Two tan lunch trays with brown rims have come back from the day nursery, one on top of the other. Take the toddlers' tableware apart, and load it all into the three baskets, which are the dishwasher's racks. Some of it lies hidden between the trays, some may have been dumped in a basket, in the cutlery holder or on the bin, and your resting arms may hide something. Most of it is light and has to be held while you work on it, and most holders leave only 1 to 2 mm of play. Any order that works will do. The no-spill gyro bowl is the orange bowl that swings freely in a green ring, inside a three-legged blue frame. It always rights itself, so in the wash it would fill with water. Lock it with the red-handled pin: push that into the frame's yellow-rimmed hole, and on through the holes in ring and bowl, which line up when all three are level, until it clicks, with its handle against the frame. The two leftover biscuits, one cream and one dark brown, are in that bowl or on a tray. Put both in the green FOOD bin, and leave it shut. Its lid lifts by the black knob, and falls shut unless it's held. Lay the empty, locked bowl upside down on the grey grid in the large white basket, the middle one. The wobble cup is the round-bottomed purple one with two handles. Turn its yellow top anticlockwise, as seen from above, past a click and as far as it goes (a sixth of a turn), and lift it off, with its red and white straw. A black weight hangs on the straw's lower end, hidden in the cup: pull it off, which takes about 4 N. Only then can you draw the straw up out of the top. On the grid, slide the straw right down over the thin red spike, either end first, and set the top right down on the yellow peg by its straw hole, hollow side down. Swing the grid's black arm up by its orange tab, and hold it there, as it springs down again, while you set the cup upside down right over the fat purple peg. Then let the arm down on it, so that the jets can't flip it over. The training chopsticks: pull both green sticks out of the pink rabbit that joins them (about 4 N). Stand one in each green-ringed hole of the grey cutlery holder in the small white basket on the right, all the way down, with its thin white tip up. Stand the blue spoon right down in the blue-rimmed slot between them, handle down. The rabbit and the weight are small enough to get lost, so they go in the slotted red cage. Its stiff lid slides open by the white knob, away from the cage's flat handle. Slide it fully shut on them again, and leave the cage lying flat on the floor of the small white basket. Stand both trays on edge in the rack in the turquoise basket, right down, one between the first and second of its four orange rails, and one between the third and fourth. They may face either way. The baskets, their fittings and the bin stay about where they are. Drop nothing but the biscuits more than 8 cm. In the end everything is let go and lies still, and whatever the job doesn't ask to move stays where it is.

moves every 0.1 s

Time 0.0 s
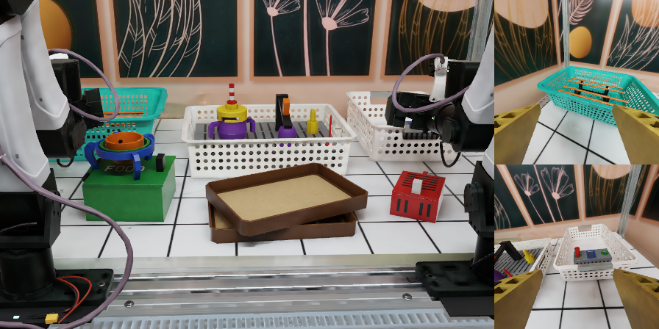C520 R582562492495514599599512504093 L412557482459505591591496541093

R496496497493495497500 L506498499492507501500
R493492493487490494500 L511497498484513502500
R490477491484486491500 L516485496480519504500
R490468492483484490500 L517479497478522505500
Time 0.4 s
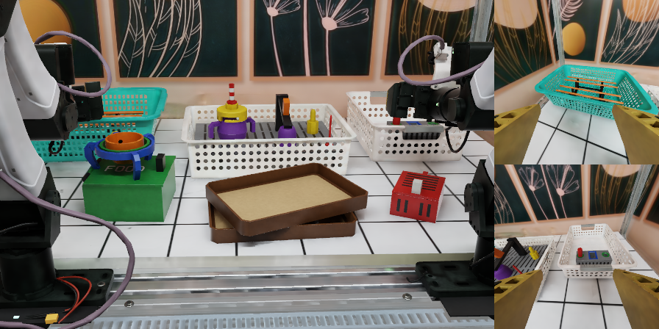C520 R581555491489521597599507509093 L414552481468512594595501532093

R486475487477481488500 L522485495472525505500
R484485481472479487500 L526494490466528506500
R475490471469477486500 L535497484464530506500
R467489463469475486500 L541496477464531506500
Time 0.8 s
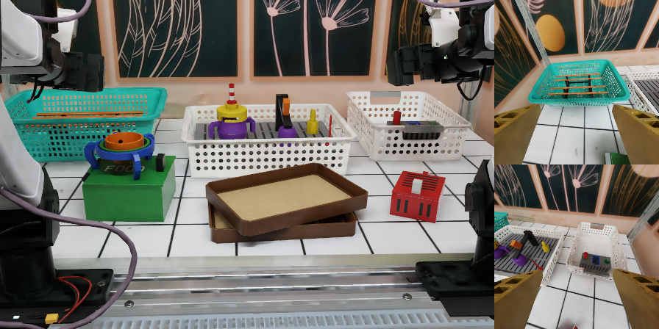C520 R578545491479538590597498523093 L418543481486530594599511511093

R458493453470475486500 L551499470466530505500
R452498447471475486500 L556501464468529504500
R451505444471476486500 L560504461470528504500
R457506444472478485500 L558505460470526504500
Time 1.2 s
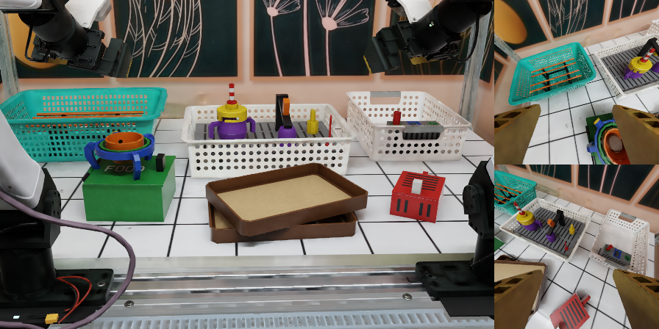C520 R563539480465562570587494548093 L433539475509555583597515480093

R461505447473480484500 L555505461471525505500
R463505449473481483500 L553503461471524505500
R468503455477484484500 L551501460473523505500
R474500461481486486500 L550498460474523505500
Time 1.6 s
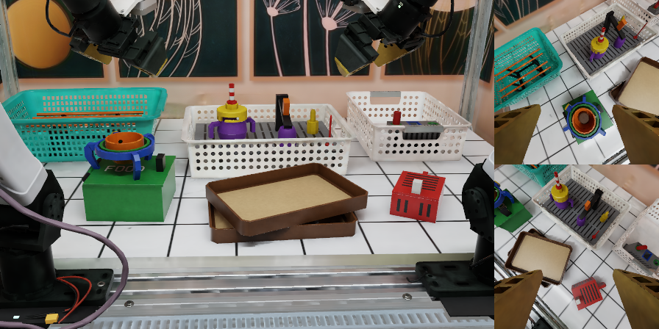C520 R545539466461582542571497571093 L454537465526576559585510449093

R489501472487493490500 L544497464477520504500
R500501482492498494500 L538496469480518503500
R507501489495501496500 L521499477485511502500
R505498493497501498500 L509500482490506501500
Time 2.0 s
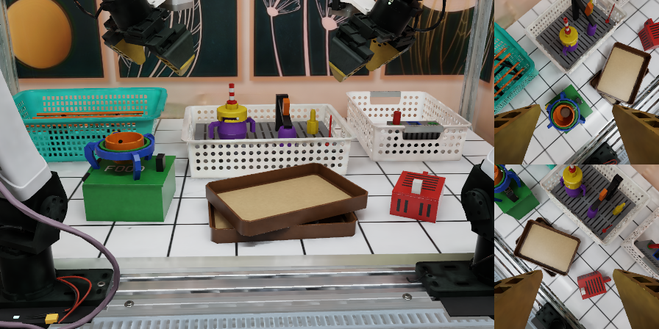C520 R543540461464587534567498575093 L465537459531586541576503435093

R504497495 L502500487494503501500
R503496496 L502497490497503500500
R502496497 L503495493498503499500
R501497498 L503495494
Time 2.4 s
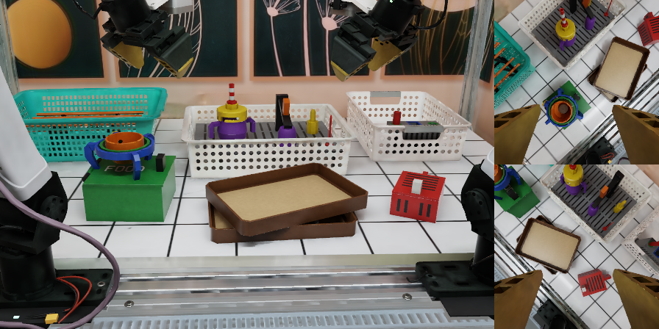C520 R544539460465588533567499574093 L465537457531587538575502434093

R501498499 L503495495
L502498497
L501500498
hold
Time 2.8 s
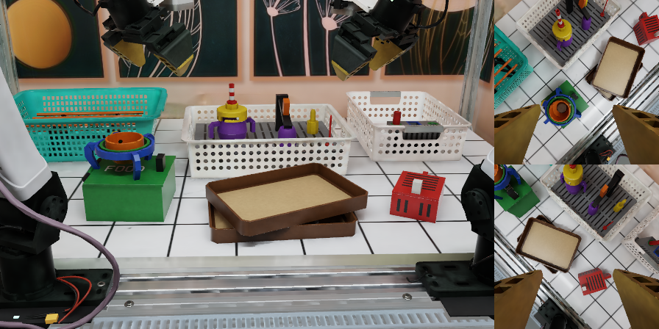C520 R544539460465588532567499574093 L466536456532587536574501432093

hold
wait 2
R514514505492515499492
R528529510484529498491
R543546514477542496470
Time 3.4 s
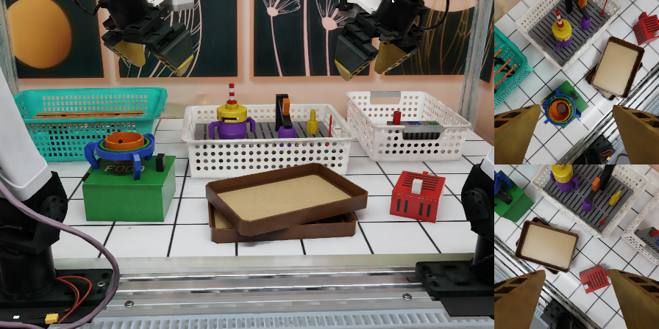C520 R548541462470590532578504563079 L466536456533587536574501432093

R551560514472549494474
R556568510471552493460
R558569508472554492473
R558568507476555493479
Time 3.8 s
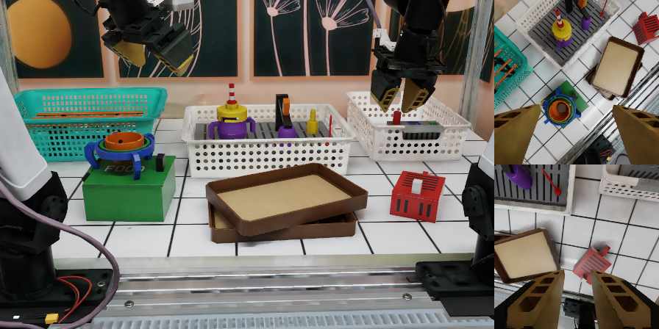C520 R565559468489598516599509513031 L466536456533587536574501432093

R557566508479555493493
R548557506484547494500
R539547505488539495500
R523531500493524496500
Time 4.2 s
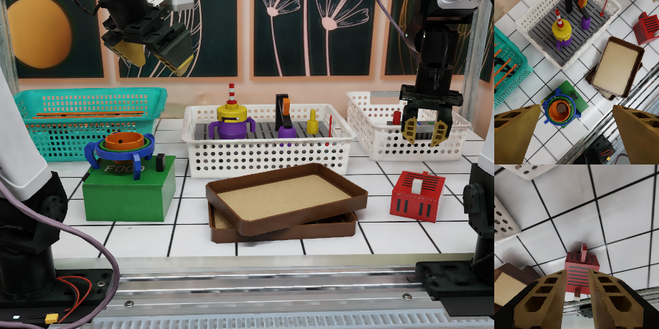C520 R579574472498600503594503466026 L466536456533587536574501432093

R513519497496514497500
R506513494497506498500
R505512492496503499500
R505512491496502499500
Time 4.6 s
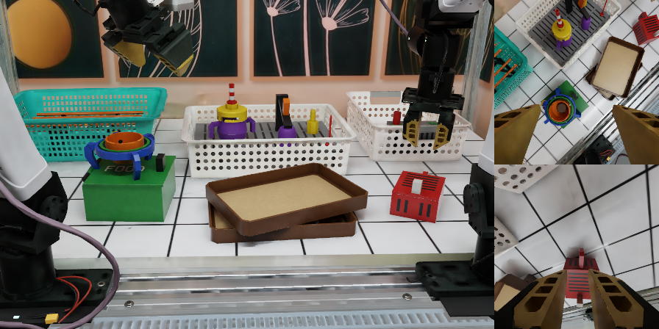C520 R580576473499600504591503459026 L466536456533587536574501432093

R505512490495502499500
R504510492496501499500
R502506495
R501504497
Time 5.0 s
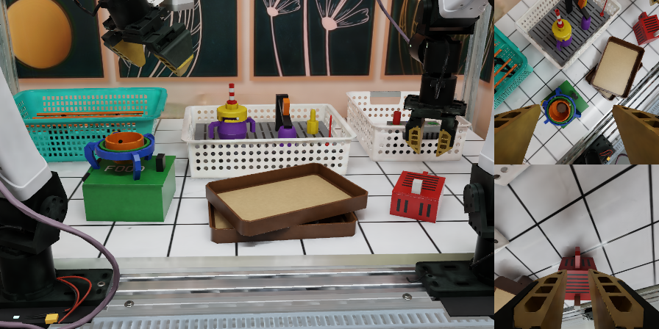C520 R581578471500600501591501458026 L466536456533587536574501432093

R501502499
hold
hold
hold
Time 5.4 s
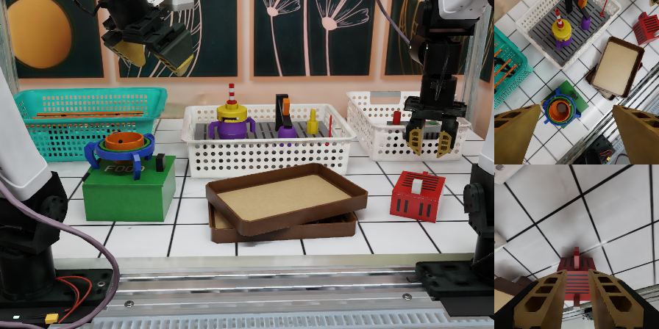C520 R581579471500600500591500458026 L466536456533587536574501432093

hold
R500509502
R499517504500501500500
R499519504
R499518504
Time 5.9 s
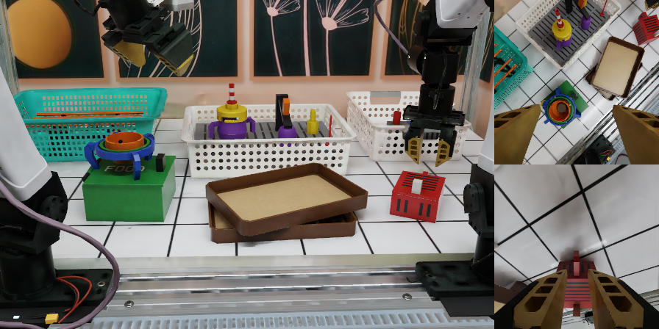C520 R581583471500600498591500458026 L466536456533587536574501432093

R499514505
R499512504
R499509503
R499508502
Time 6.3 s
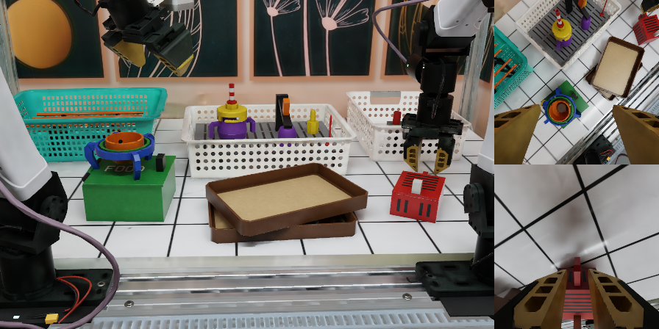C520 R581587471500600499590500457026 L466536456533587536574501432093

R500508501
R500509500
R500510500
R499509501
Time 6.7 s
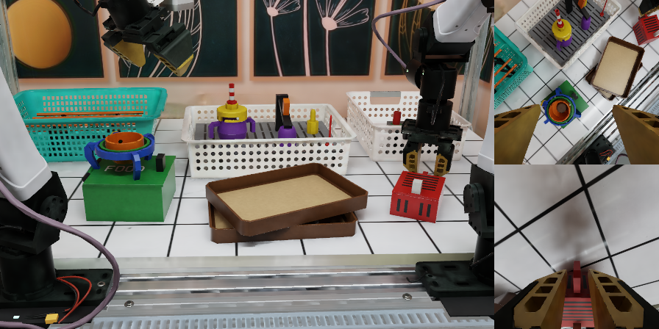C520 R581590471500600500590500457026 L466536456533587536574501432093

R499506501
R499502501
hold
hold
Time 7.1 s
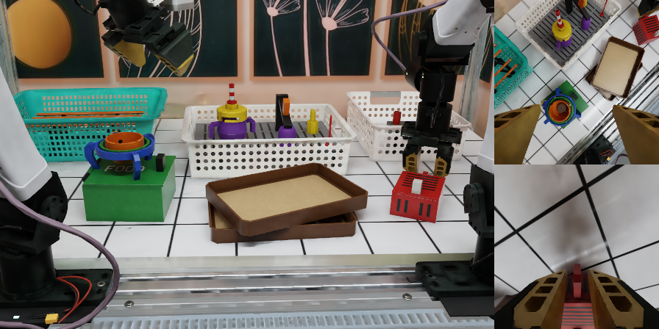C520 R581591471500600500590500457026 L466536456533587536574501432093

hold
R500500500499501500473 L522503507502509500485
R500500499499501500473 L543505513505519500485
R500500499499500500491 L565508519508528500463
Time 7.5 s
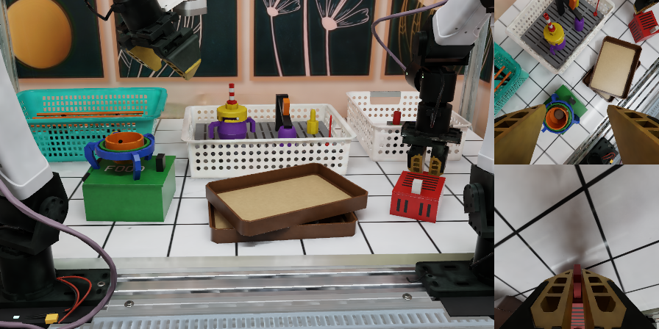C520 R581591471500600500590500457008 L473539458535588533566502425072

R499500500499500500492 L575505523512531499470
R499500500499500500492 L579500525516531498470
R499500500499500500492 L580498525518530497484
R500483497 L568496521517525497492
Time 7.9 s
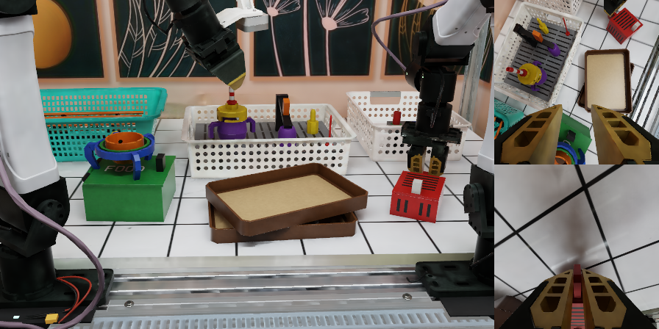C520 R581591471500600500590500457009 L496544464543585529540510409035

R500467495497500500492 L555496518515519497500
R492449499499504502492 L533493513511512498500
R484437504502507503492 L518490509508507498500
R458444504503521509492 L509490507506503498500
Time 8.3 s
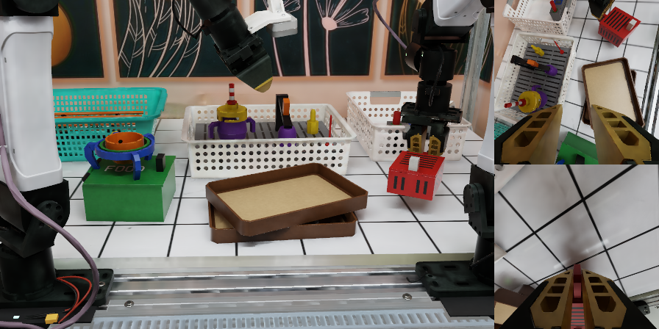C520 R581582473500600499588500453009 L506545466548583530529517406035

R433453503503532516492 L506492504505502499500
R416463502501539521492 L505493503504501499500
R410466505500543524492 L504493503503501499500
R411467510499545524492 L503494503
